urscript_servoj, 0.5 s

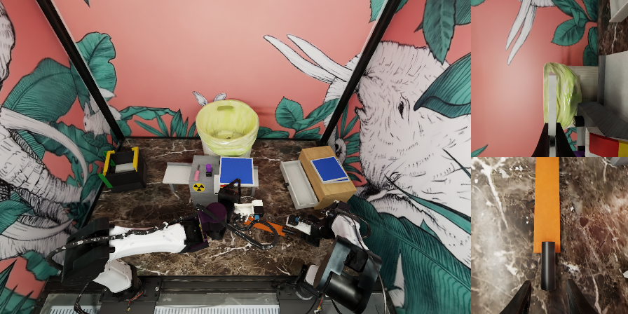R joints -31 73 33 -52 -35 -107, 192 -308 56, 28 50 -82, 94 -30 14, 37. L joints -69 90 54 35 -48 91, 272 -61 287, 93 -37 -3, -2 3 -100, 6. Camera -122 -35 904, 63 -3 -77, -1 -100 3
servoj([-0.5416, 1.2816, 0.5830, -0.9111, -0.6127, -1.8696]) # right
rq_move(156) # right
servoj([-1.2019, 1.5638, 0.9339, 0.6162, -0.8399, 1.5956]) # left
rq_move(239) # left

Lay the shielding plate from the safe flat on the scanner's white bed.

servoj([-0.5416, 1.2803, 0.5830, -0.9111, -0.6127, -1.8696]) # right
rq_move(158) # right
servoj([-1.1848, 1.8175, 0.9660, 0.9225, -0.7945, 1.6116]) # left
rq_move(255) # left
